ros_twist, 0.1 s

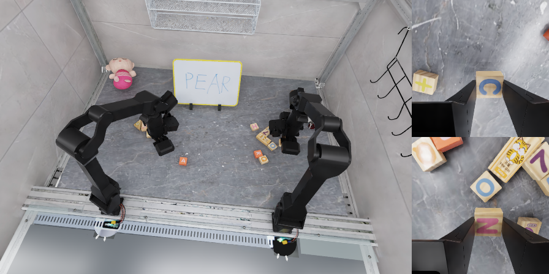R 311 -329 49, -3 0 -100, 100 -5 -3, 26. L 252 178 48, -4 2 -100, -83 -56 2, 26. Camera -184 -38 819, 53 3 -84, 9 -100 2

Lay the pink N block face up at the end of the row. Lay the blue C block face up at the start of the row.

right_twist: {linear: {x: -0.153, y: 0.178, z: 0.017}, angular: {x: -0.01, y: 0.01, z: 0.10}}
right_gripper: {position: 0.019}
left_twist: {linear: {x: -0.030, y: -0.002, z: 0.016}, angular: {x: 0.03, y: 0.01, z: 1.69}}
left_gripper: {position: 0.019}
